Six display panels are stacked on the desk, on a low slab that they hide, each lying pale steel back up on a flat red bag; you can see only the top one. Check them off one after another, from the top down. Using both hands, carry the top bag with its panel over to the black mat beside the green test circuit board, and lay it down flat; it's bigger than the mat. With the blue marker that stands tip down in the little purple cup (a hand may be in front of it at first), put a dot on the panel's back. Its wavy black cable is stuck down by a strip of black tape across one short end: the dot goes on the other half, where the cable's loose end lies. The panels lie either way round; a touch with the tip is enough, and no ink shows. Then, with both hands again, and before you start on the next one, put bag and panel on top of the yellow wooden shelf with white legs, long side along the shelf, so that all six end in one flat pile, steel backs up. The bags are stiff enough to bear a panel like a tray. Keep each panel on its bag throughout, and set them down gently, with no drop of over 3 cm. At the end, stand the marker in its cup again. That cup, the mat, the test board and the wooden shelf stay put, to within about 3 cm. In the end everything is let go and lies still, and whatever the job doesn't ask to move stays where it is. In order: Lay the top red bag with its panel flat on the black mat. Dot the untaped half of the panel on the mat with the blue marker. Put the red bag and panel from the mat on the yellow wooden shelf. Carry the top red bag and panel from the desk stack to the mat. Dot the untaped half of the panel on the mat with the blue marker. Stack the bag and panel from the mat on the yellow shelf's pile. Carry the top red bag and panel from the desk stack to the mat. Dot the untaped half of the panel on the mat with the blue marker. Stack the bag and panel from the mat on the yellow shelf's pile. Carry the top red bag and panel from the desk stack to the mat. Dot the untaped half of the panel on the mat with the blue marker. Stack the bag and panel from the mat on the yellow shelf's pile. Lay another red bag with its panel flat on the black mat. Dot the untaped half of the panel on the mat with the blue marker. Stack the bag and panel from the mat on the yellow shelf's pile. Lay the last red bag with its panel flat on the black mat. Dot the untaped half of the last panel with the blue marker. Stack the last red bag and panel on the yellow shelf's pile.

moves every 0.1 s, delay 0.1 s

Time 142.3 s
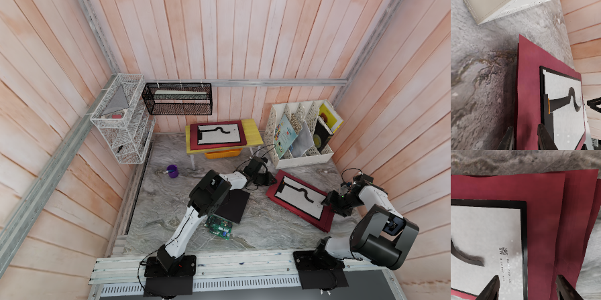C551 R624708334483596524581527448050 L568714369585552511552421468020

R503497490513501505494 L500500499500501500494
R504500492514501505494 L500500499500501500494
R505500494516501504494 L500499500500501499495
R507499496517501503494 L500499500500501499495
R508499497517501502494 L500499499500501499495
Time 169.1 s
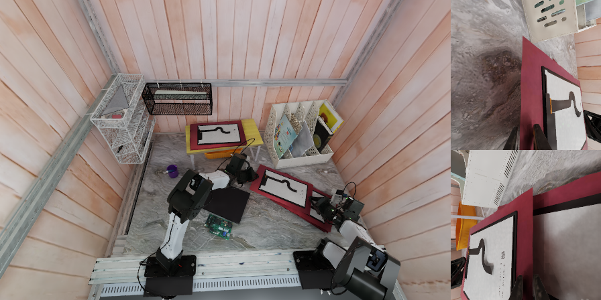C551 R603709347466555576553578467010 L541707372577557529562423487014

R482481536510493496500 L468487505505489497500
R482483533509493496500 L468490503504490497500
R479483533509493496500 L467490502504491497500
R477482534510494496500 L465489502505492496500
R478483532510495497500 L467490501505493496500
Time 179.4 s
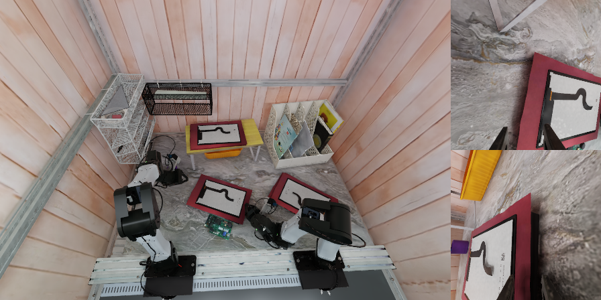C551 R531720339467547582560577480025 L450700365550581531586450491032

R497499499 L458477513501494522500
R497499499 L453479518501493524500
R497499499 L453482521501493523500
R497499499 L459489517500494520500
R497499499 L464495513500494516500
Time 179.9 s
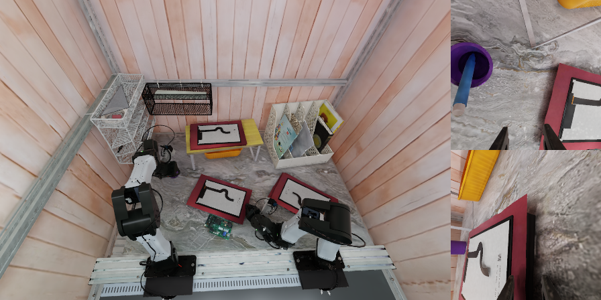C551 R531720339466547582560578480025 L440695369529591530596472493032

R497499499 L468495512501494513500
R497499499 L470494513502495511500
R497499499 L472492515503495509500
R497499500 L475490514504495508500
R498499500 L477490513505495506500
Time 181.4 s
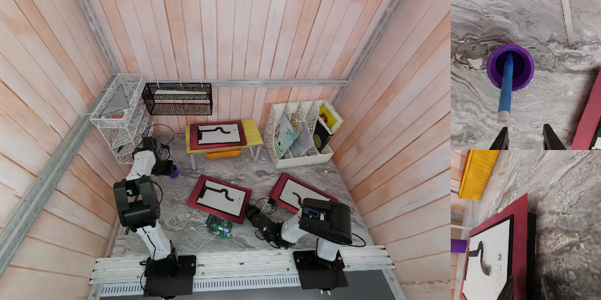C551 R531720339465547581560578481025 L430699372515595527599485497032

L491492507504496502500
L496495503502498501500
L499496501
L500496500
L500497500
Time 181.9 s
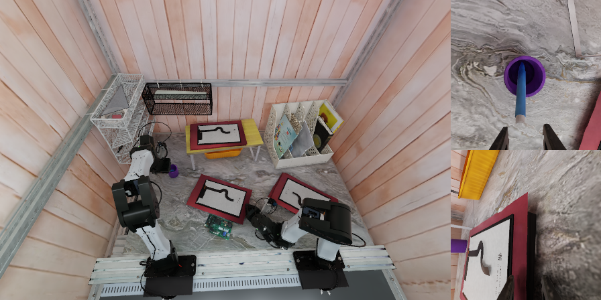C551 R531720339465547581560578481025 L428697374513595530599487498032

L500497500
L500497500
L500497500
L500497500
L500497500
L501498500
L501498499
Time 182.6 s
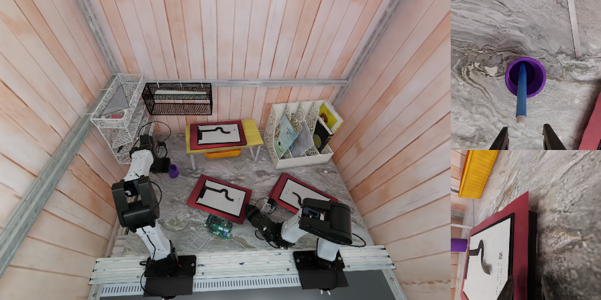C551 R530720339465547581560578481025 L428697374513594531599487499032

hold
hold
hold
hold
L501501499
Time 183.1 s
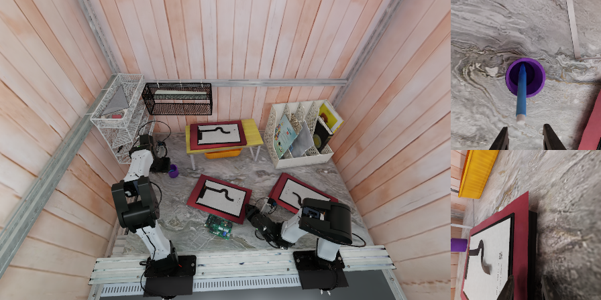C551 R530720339465547581560578481025 L428696374512594531599487499032

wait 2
R495500501500502500500 L499506501499500499500
R490500502500504500500 L496511503498500498500
R492500503501504500500 L498519506
R498502501501504499500 L500528509
R504504500500503499500 L503533512499501498500
R503502501 L504535512
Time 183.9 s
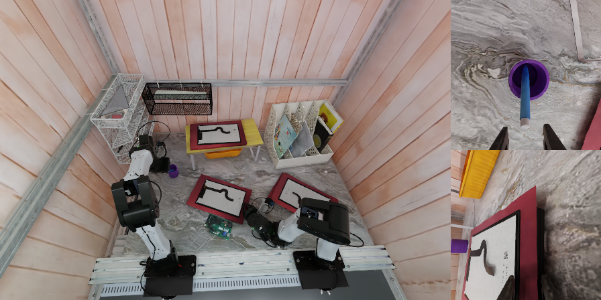C551 R527720340466548581559578480025 L427699376512594532599488499032

R502500501 L505530507
R502500501 L505524504498502498500
R502500501 L505519501498502498500
L506518500498502498500
L506519499497502498494
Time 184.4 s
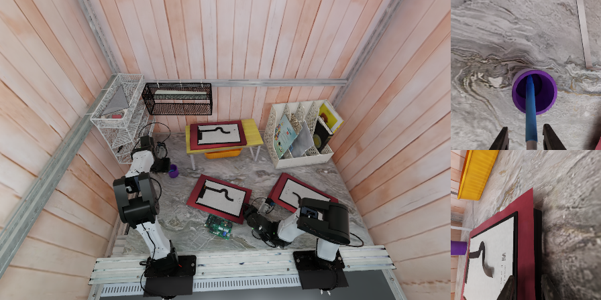C551 R528720340467547582559578479025 L426702378511594533599488500032

L506519498497502498494
L506516498497502498488
L505510498498501498488
L503504500499501499488
L501500501500500500491
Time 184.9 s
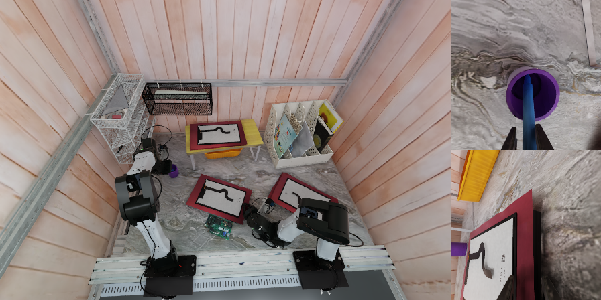C551 R528720340468547582559578478025 L427706378514594531599486499013

L500500500500500500493
L500500500500500500494
L499500500500500500495
L499500500500500500495
L499489501500500500504
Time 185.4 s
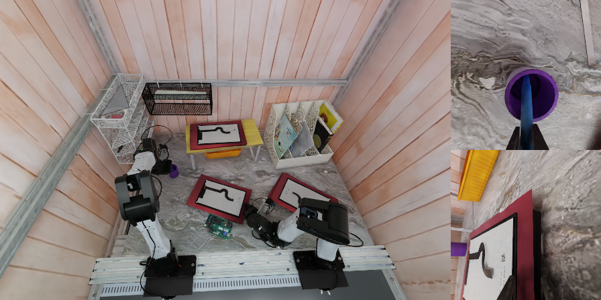C551 R528720340468547582559578478025 L428706378514594531599486499011

L499479502501500501500
L498465498
L498455494
L496448487501498501500
L495442483501496502500
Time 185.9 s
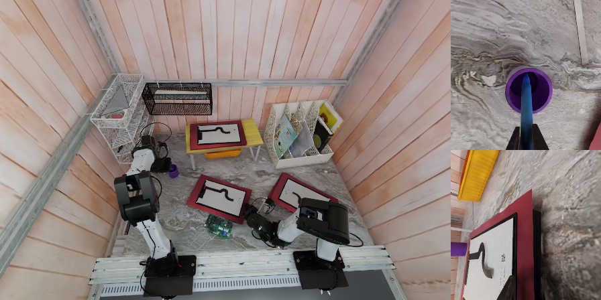C551 R528720340468547582559578478025 L428700377515595529599485499011

L507451477500495502500
L519465471498494503500
L523479470496494503500
L530490469494495503500
L530494471495494504500
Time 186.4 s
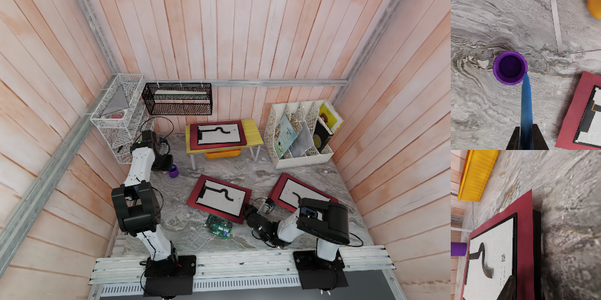C551 R528720340468547582559578478025 L436689370513595528599486501011

L531494471496493504500
L520491479498494504500
L518490481499493504500
L521491480499493504500
L528493475498493504500
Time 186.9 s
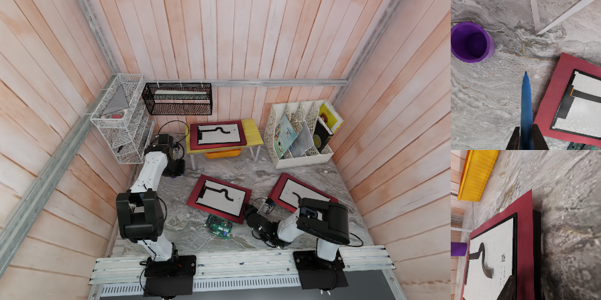C551 R528720340468547582559578478025 L449690363511597522599488504011

L522491481500495504500
L519491481500494504500
L520493479499493504500
L526494476498493504500
L518493481499495503500
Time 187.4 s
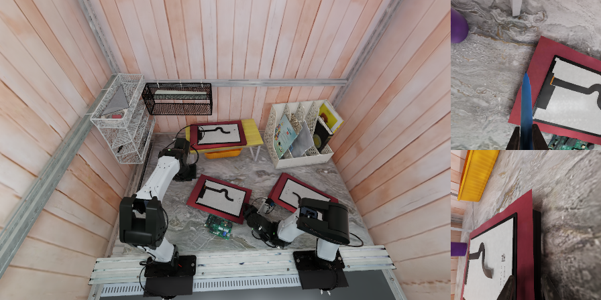C551 R528720340468547582559578478025 L464690356510598519599489503011

L516493481499494503500
L517494479499493504500
L525494476499494504500
L530494474498495504500
L527494475498493504500
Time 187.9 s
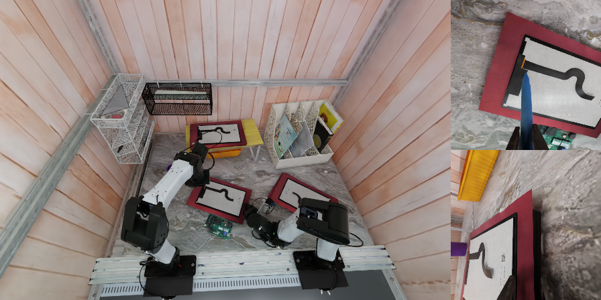C551 R528720340468547582559578478025 L478691349509598515600491503011

L525494476498493505500
L526494477498493505500
L527494479498493505500
L528495481498492504500
L515495489499492504500
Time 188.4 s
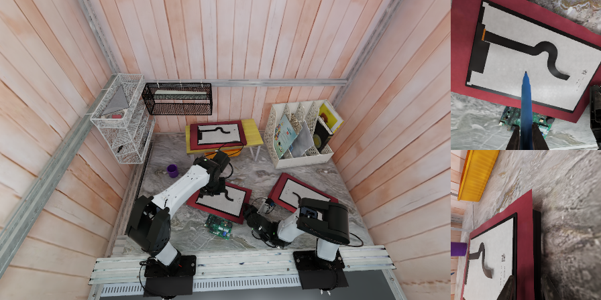C551 R528720340468547582559578478025 L494691339507599510600493503011

L515496488499494505500
L519496486499496505500
L525496483498498505500
L517496487499498505500
L509502491499498505500
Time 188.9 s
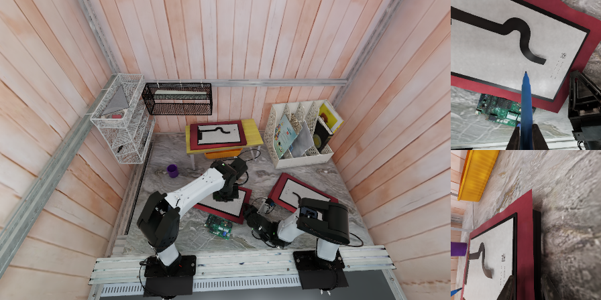C551 R528720340468547582559578478025 L506692333505600505600495502011

L504507492500498505500
L504509493500499505500
L503511495501499504500
L499512498501498504500
L496512500502498503500
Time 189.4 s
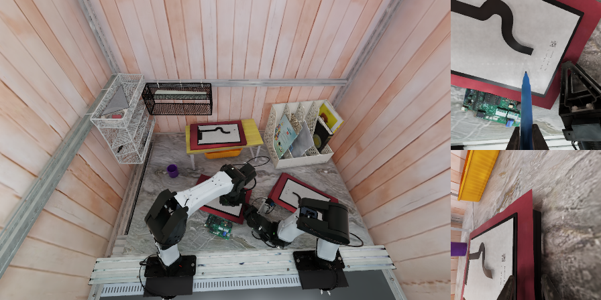C551 R528720340468547582559578478025 L510696330503600503600497502011

L495509501502498503500
L496508502502498503500
L497507503502498503500
L496509502502498503500
L496510501502499503500
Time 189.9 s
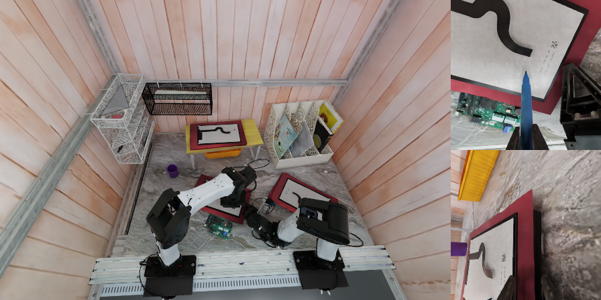C551 R528720340468547582559578479025 L510699330503600503600497502011

L496510501502499503500
L494509500501499503500
L494509500501498503500
L494509500501498503500
L494509500501498503500
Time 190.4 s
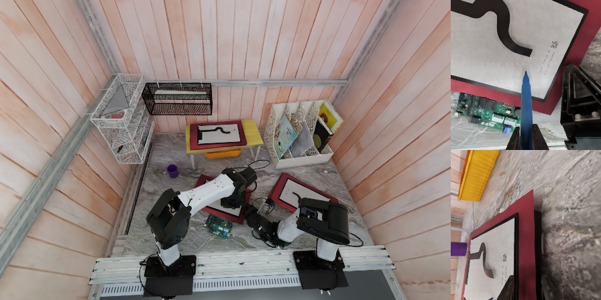C551 R528720340468547582559578479025 L510699330503600504600497502011

L494509501501498503500
L494509501500499503500
L494509501500499503500
L494509501500499503500
L495508501500499503500
L494508500500499503500
L494508501500499503500
L494509501500499503500
L494509501500499503500
L494499502501499503507
L493489505501500502500
L489475508501503502500
L485462511501505502500
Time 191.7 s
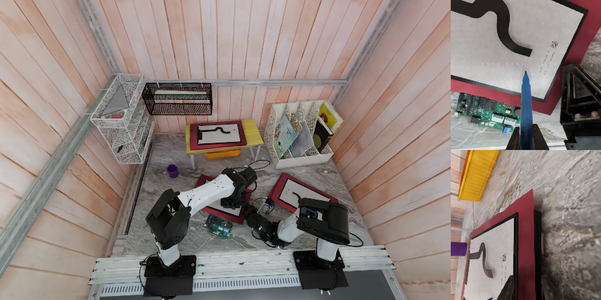C551 R528720340468547582559578479025 L511698330503600505600496501011

L484463510501505502500
L470472511501504503500
L459481511500504504500
L452482515500503503500
L450482517501503501500
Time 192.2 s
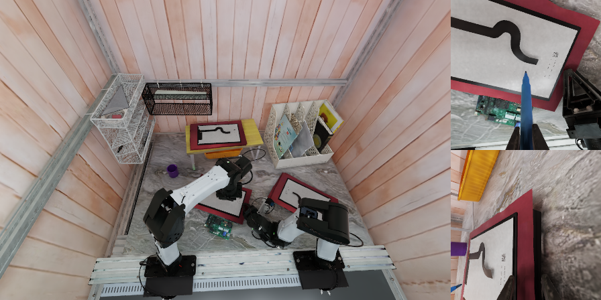C551 R528720340468547582559578479025 L503690337504600505600496498011

L451485517501504500500
L453488516502504500500
L454489517502504500500
L456489517502504500500
L458489518503504499500
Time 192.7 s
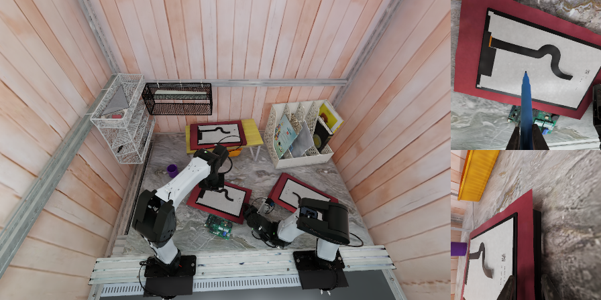C551 R528720340468547582559578479025 L485688346505600506600495499011

L458488518503504499500
L459487519504504499500
L459486521504504499500
L460485523505504499500
L460486525505504498500
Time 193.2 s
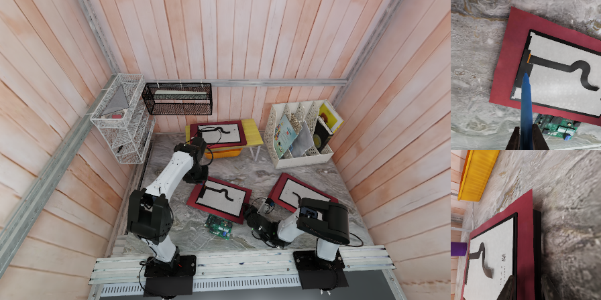C551 R528720340468547582559578479025 L469686354507599508600493499011

L460490524503504499500
L472494516502504500500
L473493516502504500500
L470491517502503499500
L462490522502502499500
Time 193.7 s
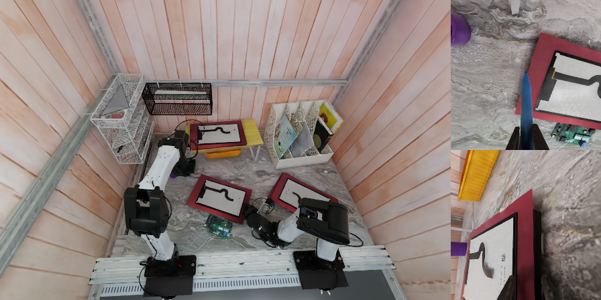C551 R528720340468547582559578479025 L457685362509599511600491497011

L469492515
L471493513501502500500
L470492513500502499500
L463491519501500499500
L469492513
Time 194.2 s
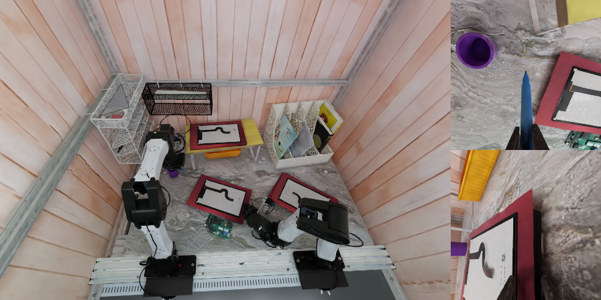C551 R528720340468547582559578479025 L443684371511599514599490498011

L471496509499500500500
L470498509498500500500
L476497508
L475503506499498500500
L480506503
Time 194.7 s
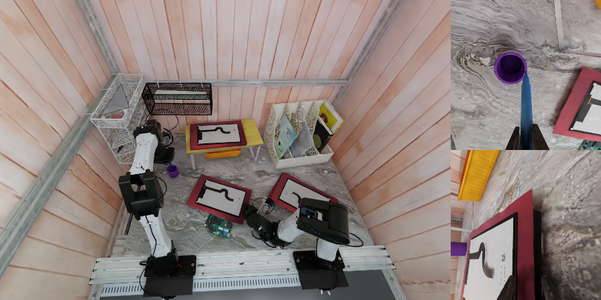C551 R528720340468547582559578479025 L432686376510599513599489501011

L487514504499499500500
L491520505
L496524505
L498528505
L498527507
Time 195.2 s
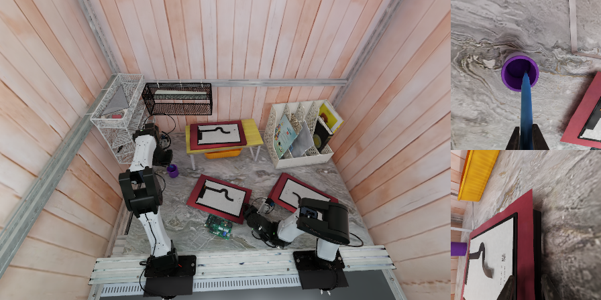C551 R528720340468547582559578479025 L430694377511599512599489502011

L499525509
L498521509
L498519509
L499513506
L500507503
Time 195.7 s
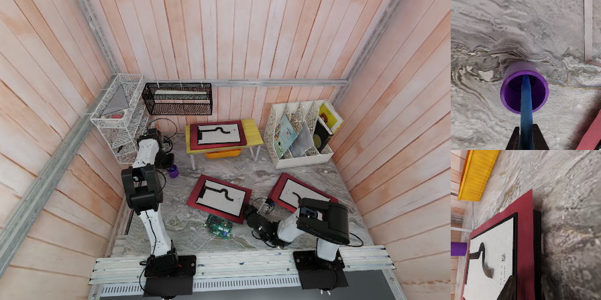C551 R528720340468547582559578479025 L429703380511599513599489501011

L500502500
hold
L499500498500499500525
L500500498500499500525
L499499498500499500515
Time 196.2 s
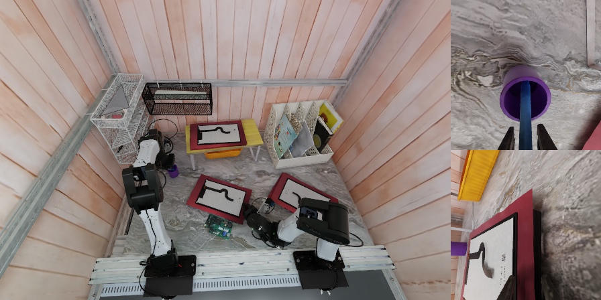C551 R528720340468547582559578479025 L429704380511599513599489501035

L499498499
L499497500
L499497500
L499487500
L498477499502501500500
L508467495503502493500
L518459491504503487500
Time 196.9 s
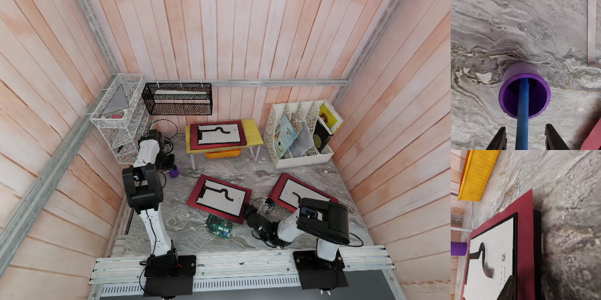C551 R528720340468547582559578479025 L430702380512599512599488502036

L527463486506503481495
L531470483509503477495
L533481481509503475494
L535488481510503474500
L535489487512504474495
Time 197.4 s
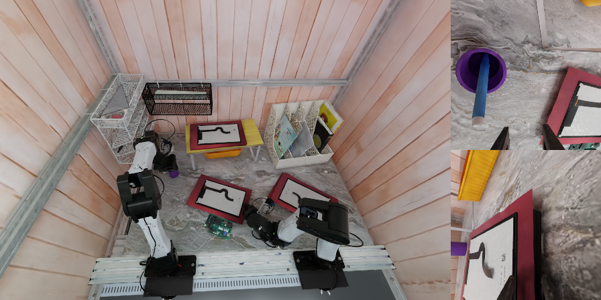C551 R528720340468547582559578479025 L441696372537592517593463500028

L535487489513504473500
L531492492514504475500
L527500493514503476500
L523511495514503478500
L519517498514502480500
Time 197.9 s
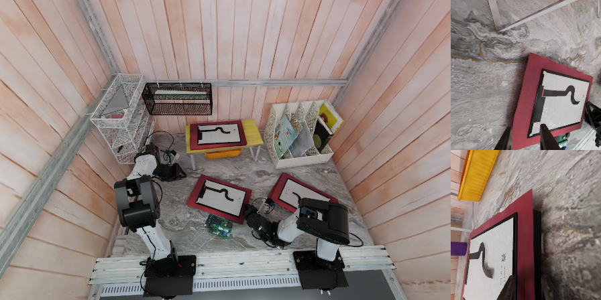C551 R528720340468547582559578479025 L453701363562575521578437496025

L516519502515502481500
L514521504516502482500
L512524505515502483500
L510526505512502485500
L507517506511502489500
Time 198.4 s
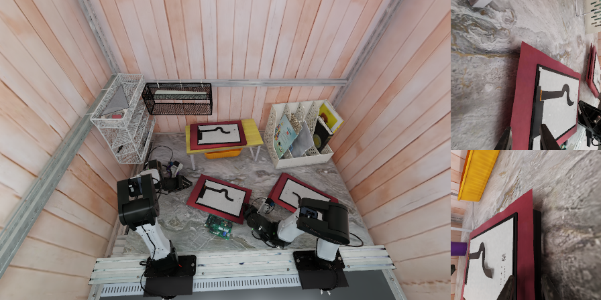C551 R528720340468547582559578479025 L459713360576559527563423490025

L503513508511502492500
L501510507511501494500
L500510505508501496500
L500506503506501497500
L500501504505501497500
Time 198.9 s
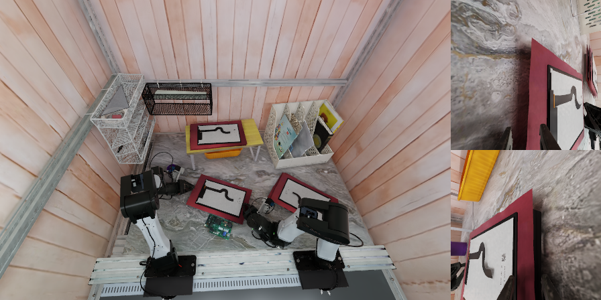C551 R528720340468547582559578479025 L460719361579554531560421485025

L503500501503500497500
R500501500 L507502498501500496500
R500501499 L509502496499499496500
L508500498499499496500
R499501499 L509500498501501498500
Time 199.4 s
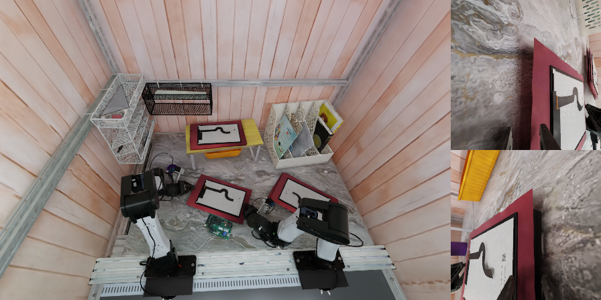C551 R528720340467547582559578479025 L461719361579552533558420485025

L510500498502502499500
L512500497503502500500
L509500497503502501500
L505500498
hold
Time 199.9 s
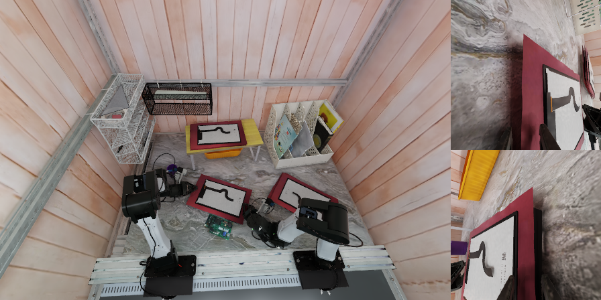C551 R528720340467547582559578479025 L465719360581550533557420482025

hold
R500501500500500500495 L500501499501500501495
R500501500500500500495 L500501499501500501495
R500501500500500499494 L500500500501500501494
R501502500500500499494 L500499501501500501494
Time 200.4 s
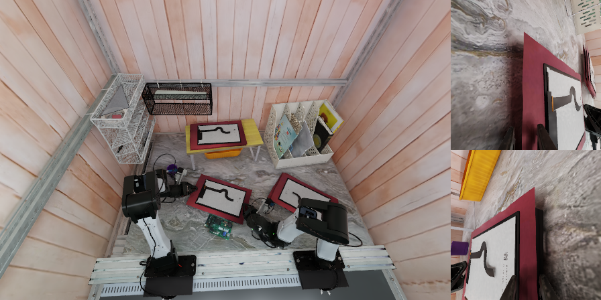C551 R527720340467546582558578479020 L465720360580550533557420482019

R501502500500500499494 L500499501500500501494
R500501499500499500494 L499499501500500501494
R500501499499499500494 L499500501500500501494
R500501499499499500495 L499500501500500501495
R500500499500499500495 L499500501500500501495
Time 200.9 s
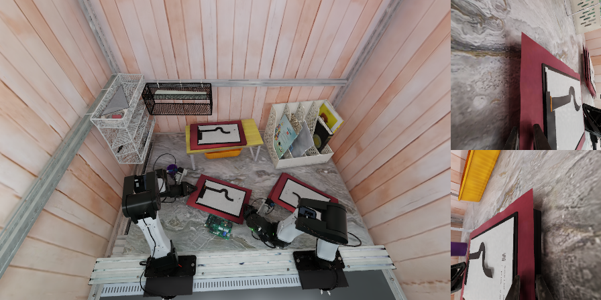C551 R528720340468547583559578479014 L465720360580550533557420482013

R499500499500499500507 L499500501500500501507
hold
hold
hold
hold
hold
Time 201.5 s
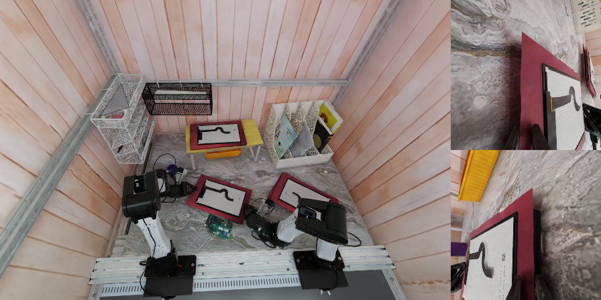C551 R528720340468547583559578479014 L465720360580550533557420482013

R499488500 L500490501
R498477501501500501500 L500480502502500500500
R494466500500494499500 L499468502499497500500
R489459500500489497500 L499459503498495498500
R488453511500486497500 L496454506497492498500
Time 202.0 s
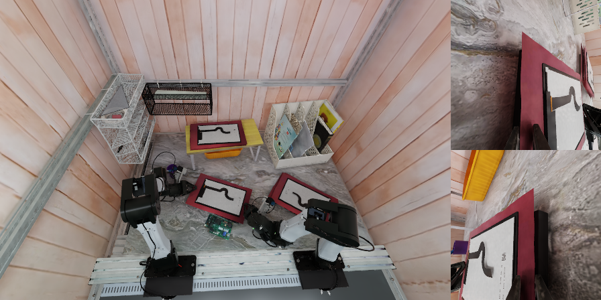C551 R528714340466547581559578480014 L465712359579552533559421484013

R488450520500483497500 L493453508497489498500
R487449526501481498500 L491454509497487497500
R485448528502480499500 L491455508498486497500
R485447529502480499500 L491455509498486497500
R484445529503480499500 L491454509499485497500
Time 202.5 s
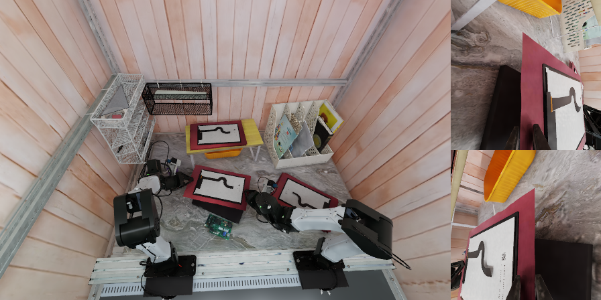C551 R526697351455548575561578487014 L461695361572554544562422495013

R485442530503480500500 L492452511500485496500
R486440530504480501500 L492451511500485497500
R486440531503480501500 L493451512501486497500
R487441531503481502500 L494452513501486497500
R488448533503483501500 L495459517501487498500
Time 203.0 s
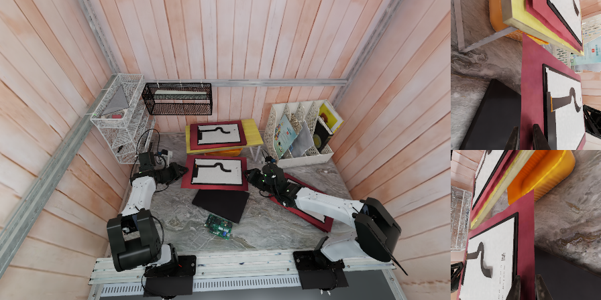C551 R524678367442548566563577499014 L458677364563553557561421506013

R490455535502485502500 L497464520501489498500
R493463537502489502500 L499472527501492498500
R494469538502491502500 L501477531502494499500
R497475530502494502500 L502485529502497498500
R499483531502496501500 L504493534502499498500
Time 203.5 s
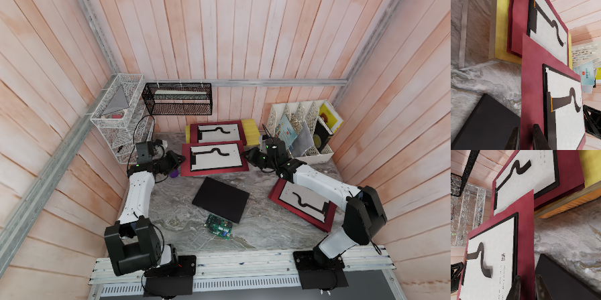C551 R521668384434549557563578505014 L456666373554554564561422515013

R501487535503498501500 L506497540503501498500
R501487540504498501500 L506496545504501498500
R502487543505499501500 L507496549506502498500
R503486545505499501500 L507495550506502498500
R503485542505500501500 L507495548507503498500
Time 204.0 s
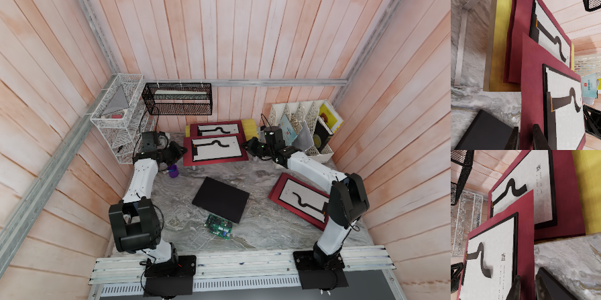C551 R522670397434550556563578504014 L456668386554556563560422517013

R503487542505500501500 L508496549507503499500
R504488543505500501500 L509497549507503498500
R504488535505500501500 L508496541506503499500
R504488534505500501500 L509497541506503498500
R505488536504501501500 L509498542506503498500
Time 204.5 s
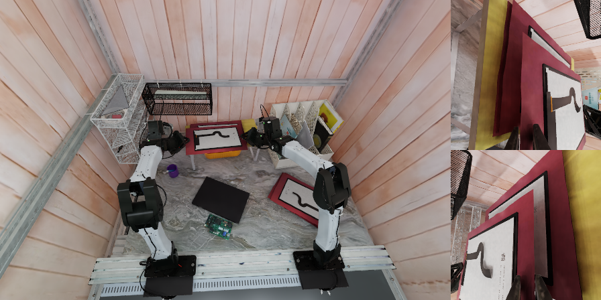C551 R522671412434549556562578505014 L457669401554555564561422516013

R505489541504501501500 L508498546506503498500
R504492540503500501500 L509501545505503498500
R506498532501501500500 L509506538503503498500
R506502526 L510510531503504498500
R506505516 L509513521503504498500
